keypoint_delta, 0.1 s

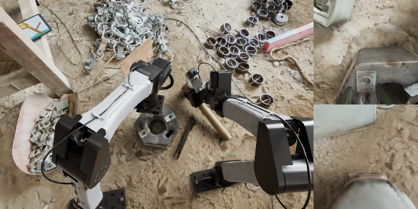R 147 643 350, -42 71 56, 81 2 59, 43. L -27 606 241, -2 100 -3, 99 1 -16, 36. Camera 682, 0 91 41, 100 0 0

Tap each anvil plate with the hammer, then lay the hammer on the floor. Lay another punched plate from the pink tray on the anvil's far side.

R501498500535501528466499477 L479455482520494525532501537
